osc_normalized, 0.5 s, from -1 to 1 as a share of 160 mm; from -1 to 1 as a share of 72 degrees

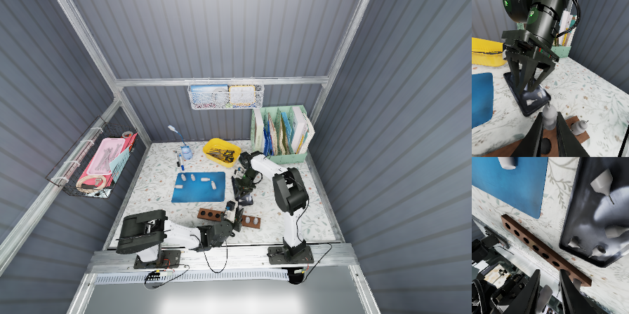R 269 -78 89, -35 41 -84, 19 -85 -49, 27. L 181 -80 112, 78 -56 -27, -53 -83 19, 20. Camera -130 -60 892, 63 -1 -77, -3 -100 -1

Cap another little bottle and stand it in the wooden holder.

[0.028, -0.031, -0.110, 0.009, -0.311, 0.391, 0.41, -0.140, -0.127, -0.102, 0.010, -0.040, 0.065, 0.68]
